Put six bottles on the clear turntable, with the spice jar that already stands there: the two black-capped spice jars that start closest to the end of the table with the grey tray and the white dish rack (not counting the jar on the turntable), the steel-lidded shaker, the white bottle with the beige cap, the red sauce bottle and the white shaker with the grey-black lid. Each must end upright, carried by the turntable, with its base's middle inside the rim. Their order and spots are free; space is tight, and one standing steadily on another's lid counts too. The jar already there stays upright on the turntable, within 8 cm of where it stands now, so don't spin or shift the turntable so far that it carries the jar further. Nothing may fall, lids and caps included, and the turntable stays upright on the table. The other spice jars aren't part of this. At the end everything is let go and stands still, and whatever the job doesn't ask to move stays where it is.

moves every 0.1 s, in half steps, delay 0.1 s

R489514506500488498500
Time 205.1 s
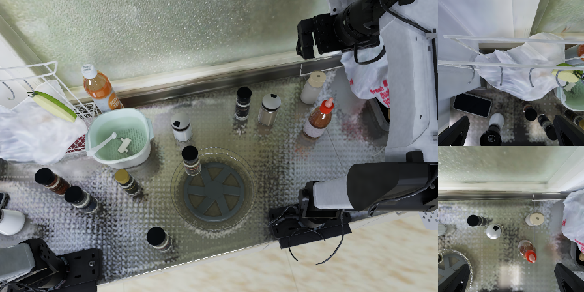C564 R554614357489588545598502521094 L381613325489588545598502520095

R477530512499478494500
R454566520492454490494
R434590526486434487494
R428618535485428485493
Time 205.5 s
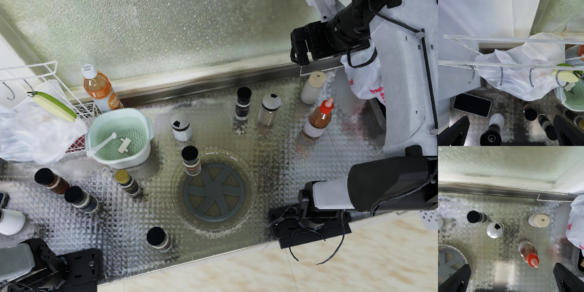C564 R550620358486591540594500533091 L381613325489588545598502520095

R427632539487430485500
R441634532492450490500
R454628526499466496500
R474604507498482500500
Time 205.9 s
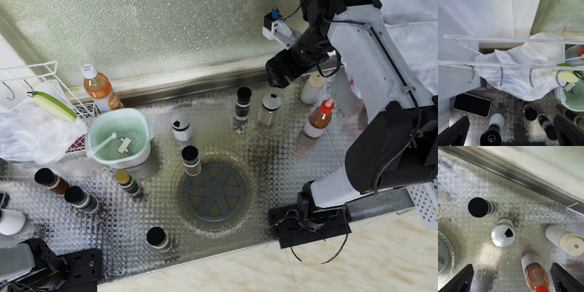C564 R543640360483596524581499558086 L381613325489588545598502520095

R487580495496490501500
R490540500500494502500
R489516502
R489504502
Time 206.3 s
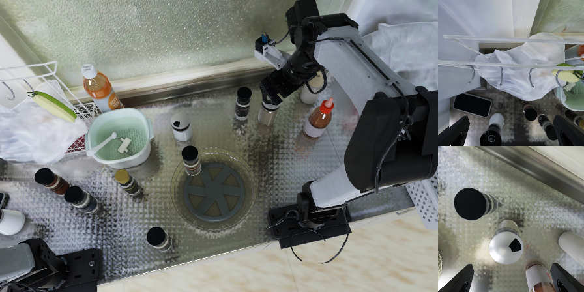C564 R541655359484597519578501563086 L381613325489588545598502520095

R490504498
R493504495
R493504493496496501500
R493504493496496501500
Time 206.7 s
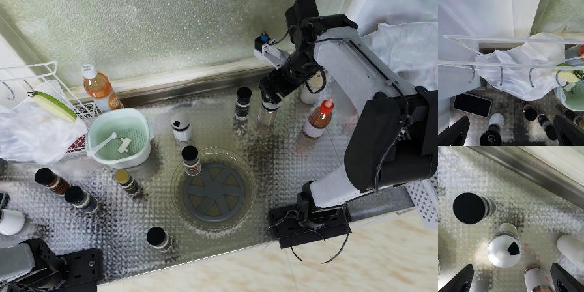C564 R541655360483596521577499563086 L381613325489588545598502520095

R493504493
R497504495
R499502496
R501502496
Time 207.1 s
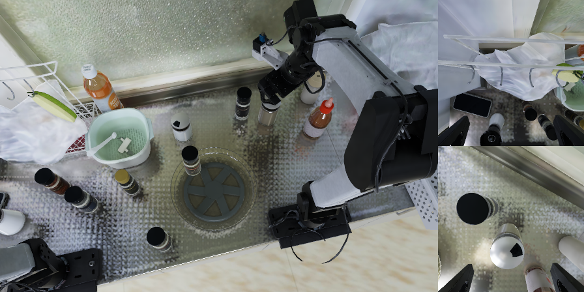C564 R540656360482596520576500565086 L381613325489588545598502520095

hold
hold
hold
hold
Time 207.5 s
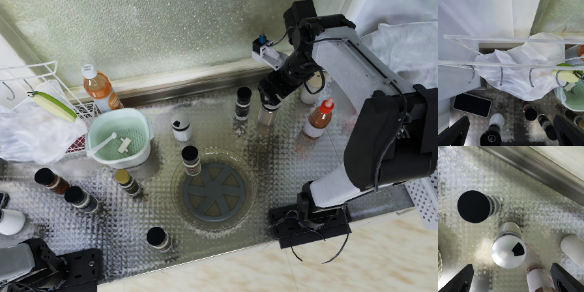C564 R540656359482597519576501565086 L381613325489588545598502520095

hold
R496518511506500501494
R490538520512502502494
R491564517510500502500
R493574513508500501500
R496562511506502501500
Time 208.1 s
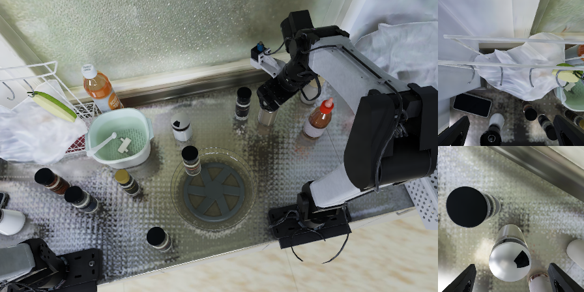C564 R540663359482597519576501565080 L381613325489588545598502520095

R497548507504502501500
R495520513506502501460
R495502515508502501460
R497496516506502501460
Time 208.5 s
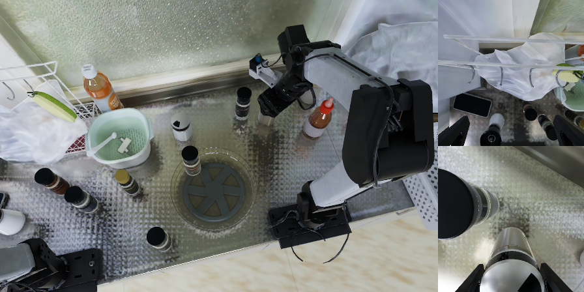C564 R539670358482597518576502565057 L381613325489588545598502520095

R498496512506502501460
R498496512506502501460
R498496512504502501460
R500482490496502499490
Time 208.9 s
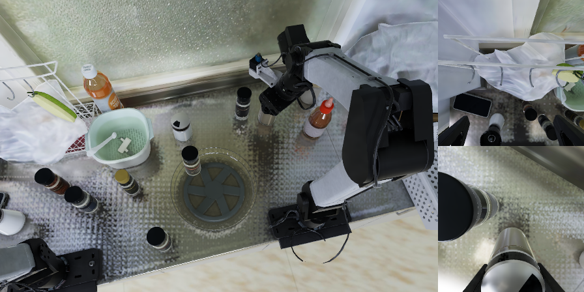C564 R539670359482597519576501565052 L381613325489588545598502520095

R502466470488504498490
R485430440488500498490
R464396422494494499490
R441388395502484498490
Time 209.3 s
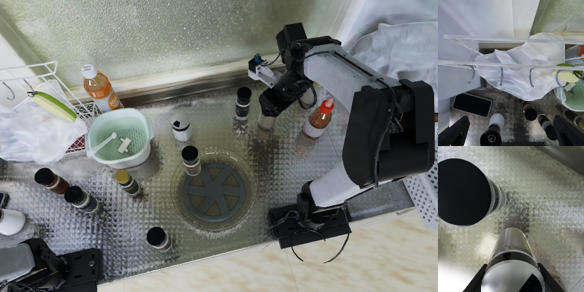C564 R538666354483598513575505566052 L381613325489588545598502520095

R427400378506480499490
R424432363504476499490
R425454359502474498490
R422470363502474498490
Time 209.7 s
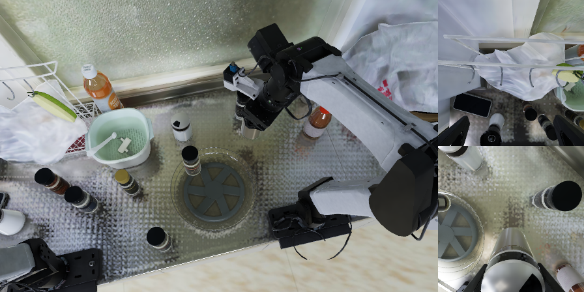C564 R525653338479597514562502578052 L381613325489588545598502520095

R422480365502474498490
R418490366502476500490
R413490369504478503490
R413496378505482507490
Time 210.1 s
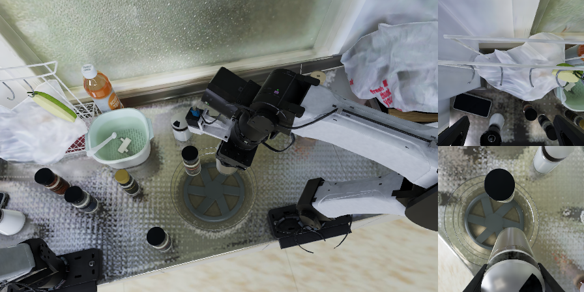C564 R510649313476597507539503592052 L381613325489588545598502520095

R407502391506484509490
R431516432506494509490
R455526467506500509490
R476514499506506509490
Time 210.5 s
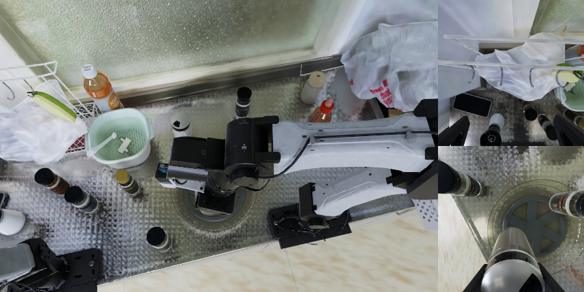C564 R499653290478597501518503598052 L381613325489588545598502520095

R488508510507508507490
R488498510507506507490
R488496510507506507490
R492498509505506505490
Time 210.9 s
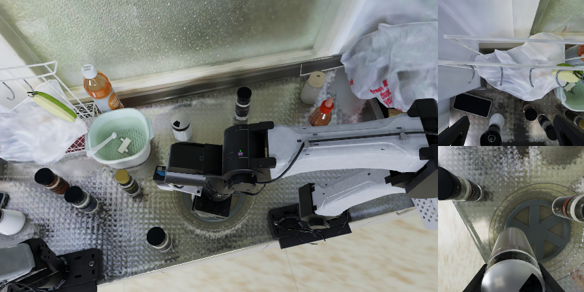C564 R497655290476597502519503598052 L381613325489588545598502520095

R494498509505506505490
R495498507505504505490
R497498506
R497496504
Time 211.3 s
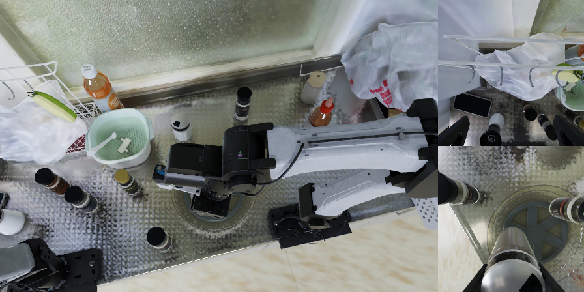C564 R497655290475597504521501598052 L381613325489588545598502520095

R498496502
R500496500
R500496500
hold
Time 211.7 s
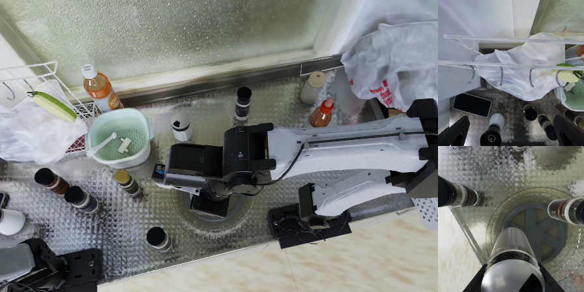C564 R496655291474596505522500598052 L381613325489588545598502520095

hold
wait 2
R491516492499500504490
R480532486499502506490
R484548487
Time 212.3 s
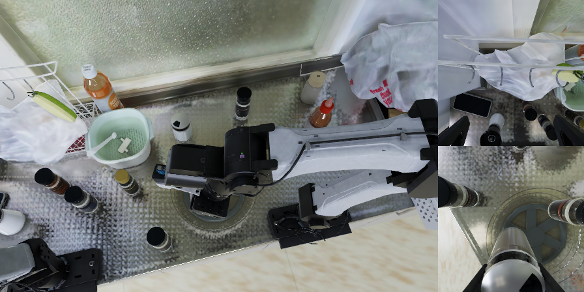C564 R496655291474596505522500598052 L381613325489588545598502520095

R487550493499500504490
R494544499500502500490
R500536502500500498490
R496522501
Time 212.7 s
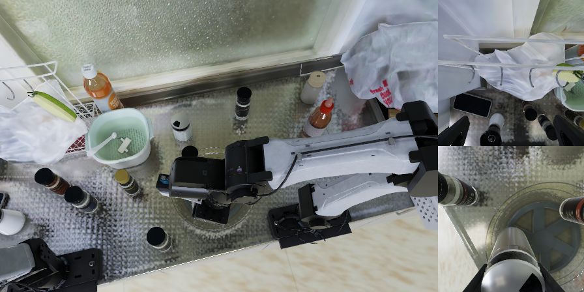C564 R497663289473596505521501598052 L381613325489588545598502520095

R496514501
R494508501500500498527
R496508501500500498527
R498508502500500498523
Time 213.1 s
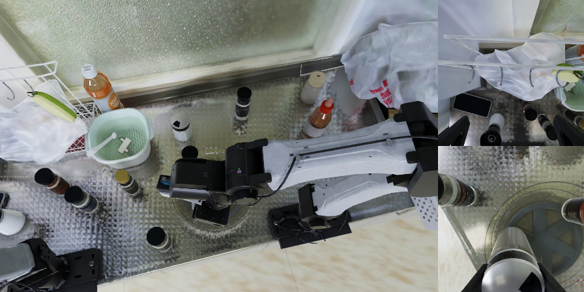C564 R496664289473596505521501598065 L381613325489588545598502520095

R500510500
R502510500
R504508501
R504506501
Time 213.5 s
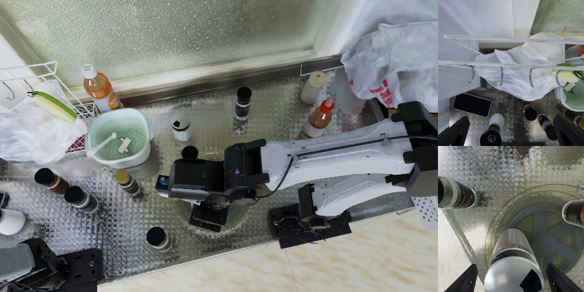C564 R495665289473596505521501598077 L381613325489588545598502520095

R518486501500500490500
R531468500501500484500
R526424503501498486500
R513386509500496492500
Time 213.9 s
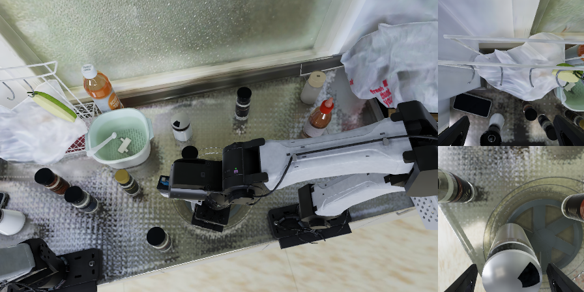C564 R498663289477597505522500598077 L381613325489588545598502520095

R488382542500502500500
R475402577500506502500
R467448620498520500500
R459476641498526500500
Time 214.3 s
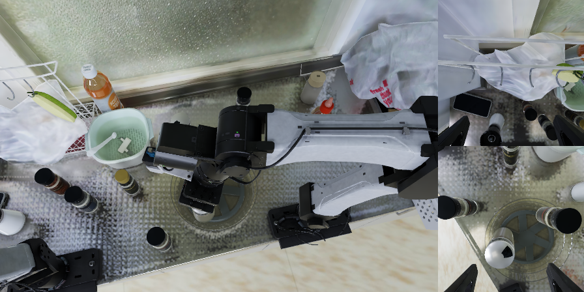C564 R492646298473596508527500596077 L381613325489588545598502520095

R456500648498530502500
R451508650499532504500
R445514648499530506500
R441516652500528508500
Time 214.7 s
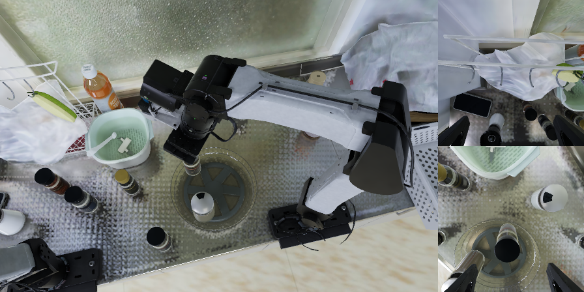C564 R486648323479597513548499588077 L381613325489588545598502520095

R444522636502522511500
R451526619504516511500
R469534565500506508500
R484540530499500506500
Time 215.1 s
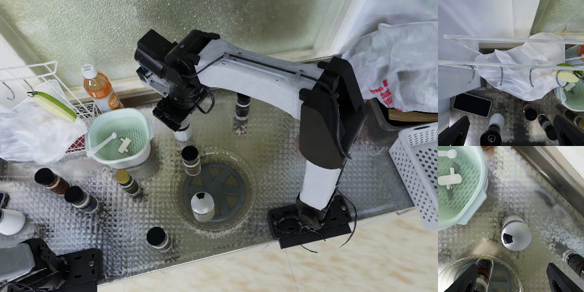C564 R479655343481597516560499580077 L381613325489588545598502520095

R491524506
R496514501
R493500503
R493498503
